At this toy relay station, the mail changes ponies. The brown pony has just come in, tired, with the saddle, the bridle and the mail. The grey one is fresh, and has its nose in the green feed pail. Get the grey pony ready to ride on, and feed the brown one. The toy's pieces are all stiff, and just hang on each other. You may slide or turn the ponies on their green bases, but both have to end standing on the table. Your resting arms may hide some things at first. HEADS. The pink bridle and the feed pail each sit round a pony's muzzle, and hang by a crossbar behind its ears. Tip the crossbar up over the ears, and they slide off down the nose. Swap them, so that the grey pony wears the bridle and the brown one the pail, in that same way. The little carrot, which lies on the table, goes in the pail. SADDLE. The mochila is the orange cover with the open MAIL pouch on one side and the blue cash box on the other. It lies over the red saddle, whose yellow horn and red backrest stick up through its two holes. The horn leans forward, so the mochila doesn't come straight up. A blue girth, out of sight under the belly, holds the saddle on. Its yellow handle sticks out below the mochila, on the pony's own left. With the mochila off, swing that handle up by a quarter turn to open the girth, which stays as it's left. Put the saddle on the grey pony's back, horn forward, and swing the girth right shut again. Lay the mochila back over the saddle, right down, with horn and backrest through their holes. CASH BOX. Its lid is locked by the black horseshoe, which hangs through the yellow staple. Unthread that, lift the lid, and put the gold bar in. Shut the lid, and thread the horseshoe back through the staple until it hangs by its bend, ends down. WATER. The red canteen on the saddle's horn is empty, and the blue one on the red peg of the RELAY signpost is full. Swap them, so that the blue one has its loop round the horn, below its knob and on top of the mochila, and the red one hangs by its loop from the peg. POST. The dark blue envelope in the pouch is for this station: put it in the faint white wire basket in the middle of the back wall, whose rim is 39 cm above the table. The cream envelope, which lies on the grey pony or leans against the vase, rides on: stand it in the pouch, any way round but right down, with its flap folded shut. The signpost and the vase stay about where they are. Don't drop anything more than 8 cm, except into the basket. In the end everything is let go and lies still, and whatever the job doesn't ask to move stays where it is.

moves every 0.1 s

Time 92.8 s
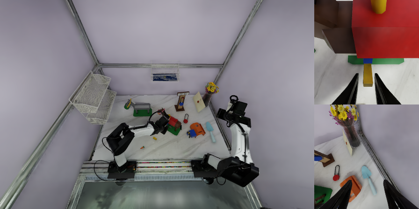C551 R627659358530572563590501457066 L519708355533582547581501442034

L507492506503500497500
L506493506503500497500
L505494505
L503495503
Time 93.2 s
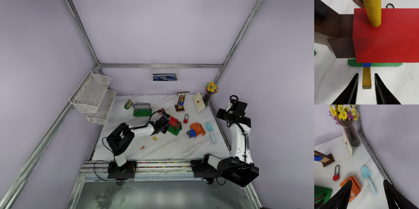C551 R627659358530572563590501457066 L521707357535580548581500442034

L502497501
hold
hold
L498496497503500499500
L497492493507501497500
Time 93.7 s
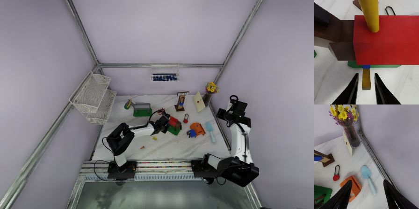C551 R627659358530572563590501457066 L521707357536579550581500442034

L495491492510501495500
L494489491511501493500
L496485496515500490500
L499484499518499487500
